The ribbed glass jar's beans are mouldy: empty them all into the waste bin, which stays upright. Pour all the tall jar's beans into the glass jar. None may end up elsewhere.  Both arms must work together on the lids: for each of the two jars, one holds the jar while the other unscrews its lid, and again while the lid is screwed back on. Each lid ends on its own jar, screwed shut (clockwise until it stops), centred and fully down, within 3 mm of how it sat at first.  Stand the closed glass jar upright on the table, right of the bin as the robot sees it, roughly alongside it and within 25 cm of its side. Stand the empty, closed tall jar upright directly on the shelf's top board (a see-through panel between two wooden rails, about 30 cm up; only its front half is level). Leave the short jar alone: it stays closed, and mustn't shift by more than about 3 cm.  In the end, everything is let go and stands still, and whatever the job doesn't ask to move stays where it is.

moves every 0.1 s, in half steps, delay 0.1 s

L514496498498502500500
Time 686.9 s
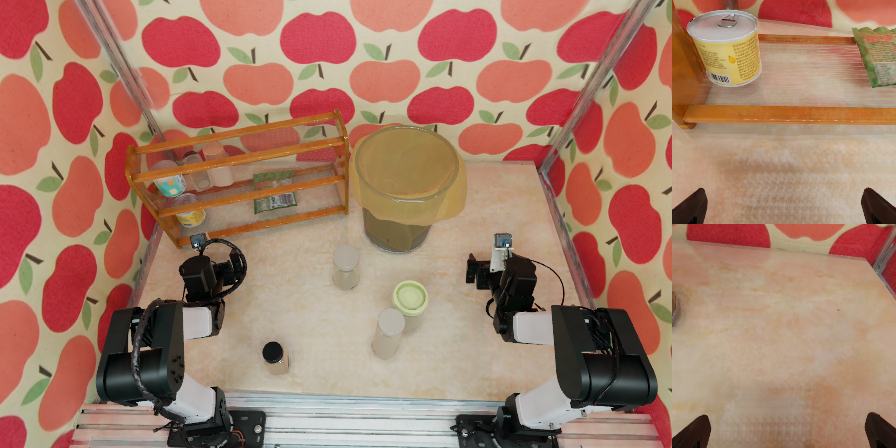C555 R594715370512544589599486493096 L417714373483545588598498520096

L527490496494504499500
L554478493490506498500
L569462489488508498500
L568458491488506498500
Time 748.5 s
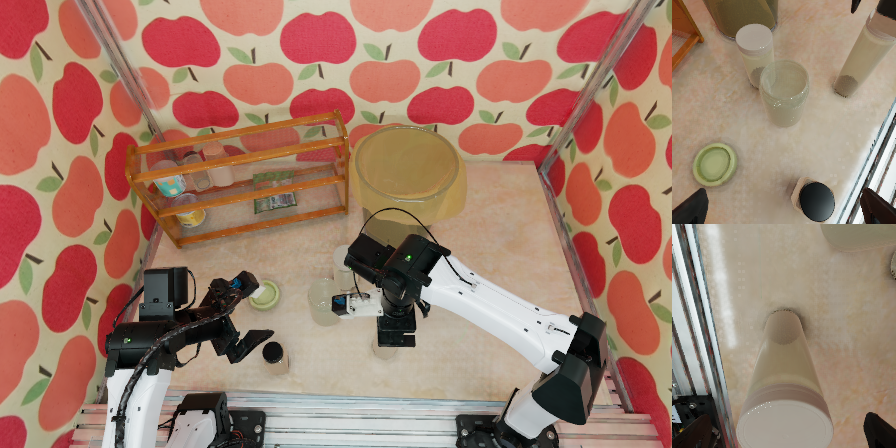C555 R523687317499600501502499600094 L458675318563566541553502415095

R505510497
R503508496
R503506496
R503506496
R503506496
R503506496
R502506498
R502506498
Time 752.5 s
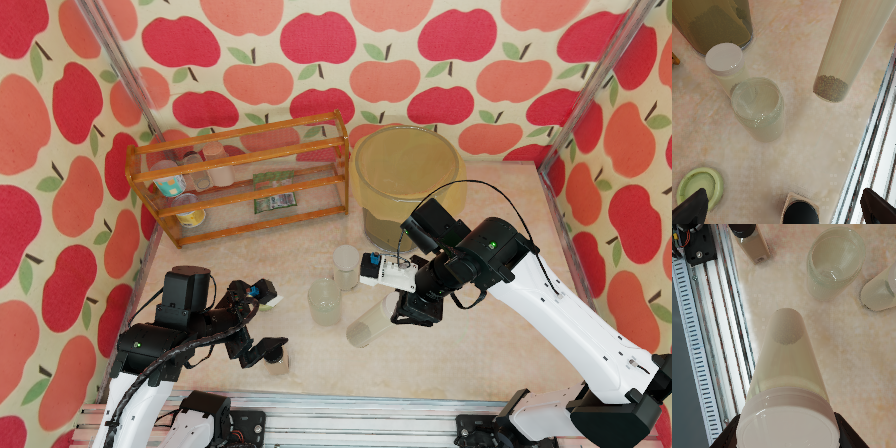C555 R523664315455589499524513596054 L470674314570564533538506408095

R483456493498508526490 L563492513517500495500
R487458496500508524490 L576490509519504493500
R488460496503506521490 L550488515517498493500
R490464496505504517490 L552488519518494491500
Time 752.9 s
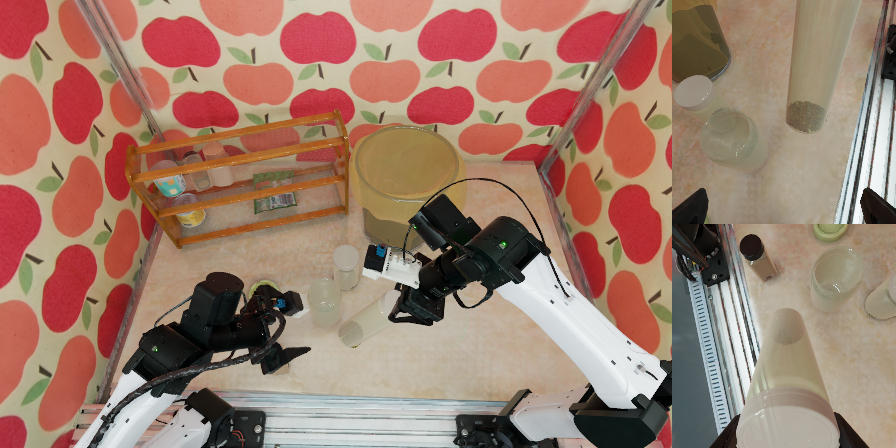C555 R522662315450586498527518595053 L481673311574560529529511405095

R491470494506502515490 L562492517518496491500
R490472496506502513490 L574494508517502493500
R492472497506502513490 L577502515517498493500
R492472497506502513490 L569504526516494490500
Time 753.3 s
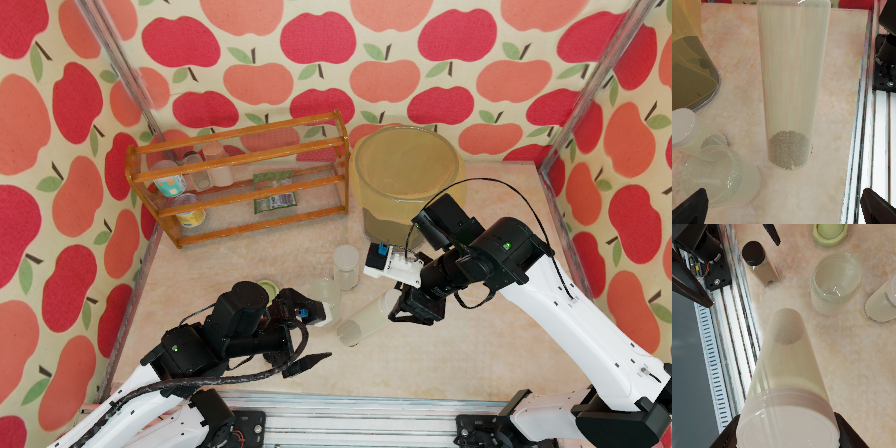C555 R522661315449586498527518595053 L492673310577557528524516404095

R492472497506502513490 L552504527514490490500
R492472497506502513490 L541504531512490492500
R492474497506502511490 L535504534510490491500
R492474497506502511490 L532504530508490491500
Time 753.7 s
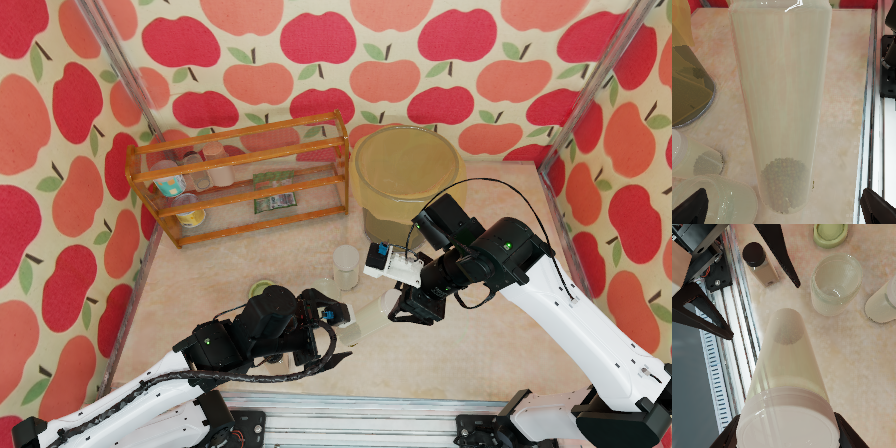C555 R522661315448585498527518595053 L499677312577556530524518405095

R494476497504502511490 L522504524507492493500
R494480497503500509490 L519504519505492495500
R494484499503500509490 L517502517505494495500
R494484499503500507490 L517506517505494495500
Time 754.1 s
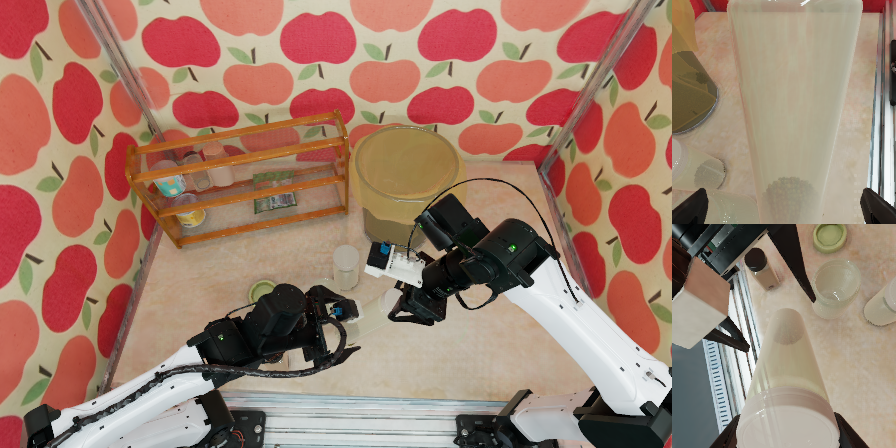C555 R522660315447585499527518595053 L503678314577555531525519405095

R494484499503502507490 L516508515505494497500
R494484499503502507490 L514506514505494497500
R494484499503500507490 L512506512505494497500
R494484499505500507490 L512506514503494496500
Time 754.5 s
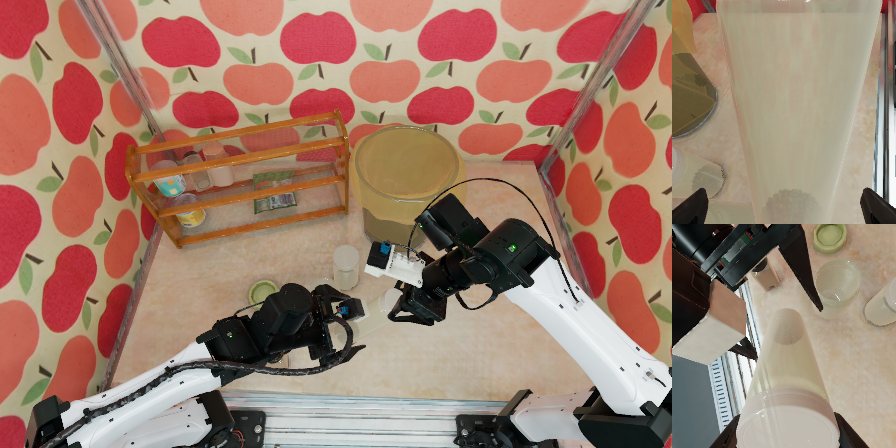C555 R522660315447584499527518594053 L505679315577555532525519405095

R494484499505500507490 L508504512503494496500
R494484499505500507490 L506502511503494496500
R494484499505500507490 L503500509503494496500
R494484499505500507490 L501500508505494497500
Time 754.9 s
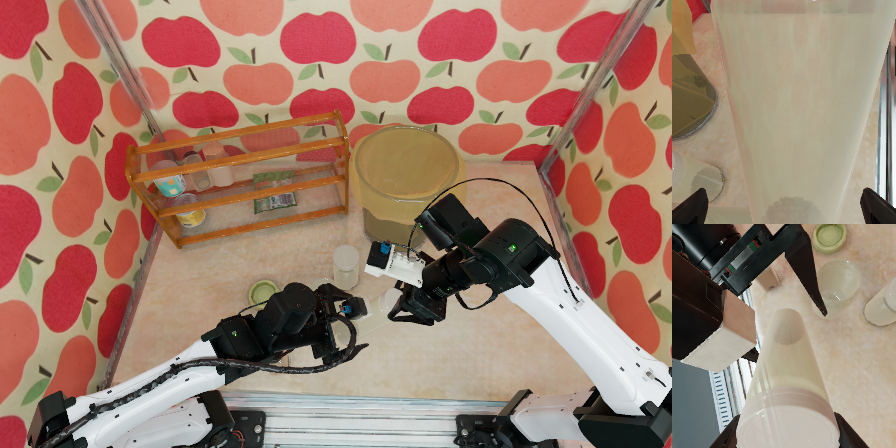C555 R522660315446584499527518595053 L506680316578555532525519405095

R496486499503500505490 L501502506503494496500
R496490499 L501502506502494498500
R498492500 L499502506502494498500
R498494500 L499500508502494498500
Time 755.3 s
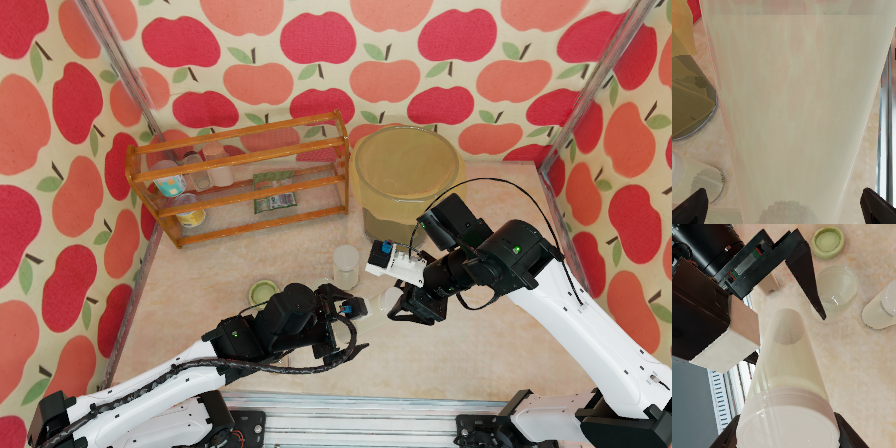C555 R521659315445584500527518595053 L506680316578554532526519405095

R498494500 L499500508502494498500
R498494500 L499500508502494498500
R498494500 L499500508502494498500
R498494500 L499500508502494498500
R498494500 L499500508502496498500
R498494502 L501500506
R498494502 L501500504
R498494502 L499502504
